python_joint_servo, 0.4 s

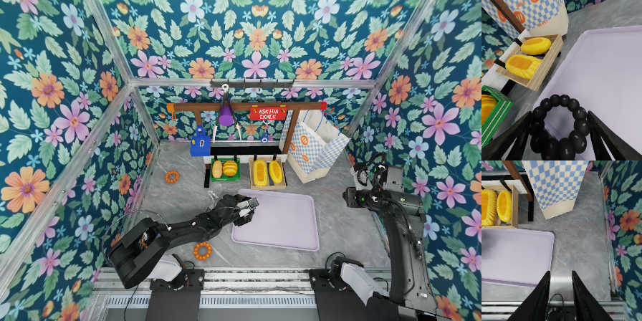R joints -13 55 69 -69 -9 -10, 232 -334 256, 56 1 -83, 0 -100 -1, 33. L joints -46 78 28 21 1 27, 262 35 107, 59 -62 -52, -81 -43 -40, 75. Camera -127 72 901, 63 -1 -78, 0 -100 1
right.servo_j([-0.234, 0.967, 1.206, -1.206, -0.153, -0.178])
right.gripper.move(0.033)
left.servo_j([-0.795, 1.361, 0.497, 0.362, 0.016, 0.471])
left.gripper.move(0.075)

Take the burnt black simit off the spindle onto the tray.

right.gripper.move(0.032)
left.servo_j([-0.710, 1.563, 0.514, 0.581, 0.251, 0.280])
left.gripper.move(0.071)
